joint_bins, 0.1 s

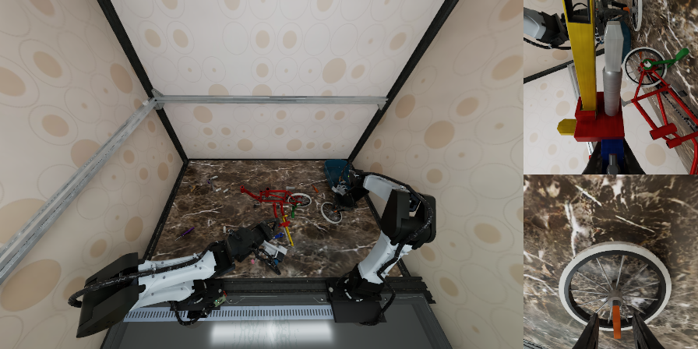R joints -11 110 76 -60 -15 -14, 332 -328 58, -2 27 -96, 3 -96 -27, 32. L joints -63 66 22 34 -15 107, 204 -2 207, 66 -74 -17, 14 34 -93, 13. Camera -55 63 793, 65 -1 -76, -1 -100 1

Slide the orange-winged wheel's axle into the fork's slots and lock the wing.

128 128 128 128 128 128 78 128 128 128 128 128 128 0
